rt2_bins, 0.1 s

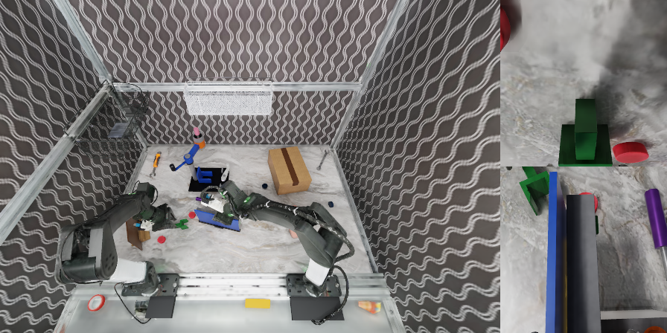R 248 73 110, 17 63 -76, 96 -26 -1, 48. L 232 268 49, 9 -38 -92, 97 23 0, 34. Camera -105 -61 883, 62 0 -79, 0 -100 1

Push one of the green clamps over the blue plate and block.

0 128 128 128 128 128 128 123 128 127 122 131 129 128 163
